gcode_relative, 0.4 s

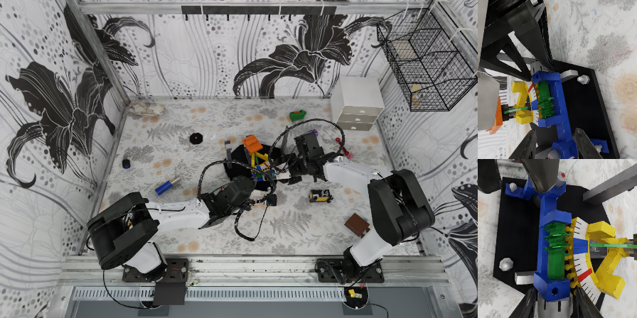R 320 -85 77, 26 60 -76, 85 23 48, 40. L 256 -5 96, 64 -49 -59, -67 1 -74, 36. Camera -125 39 903, 52 1 -86, 0 -100 -1

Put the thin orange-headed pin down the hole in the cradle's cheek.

T1 G91 G1 X-9.5 Y-18.0 Z22.8 A-0.1 B0.1 C-0.1 S40.0
T2 G91 G1 X0.0 Y0.0 Z0.0 A0.0 B0.0 C0.0 S36.3
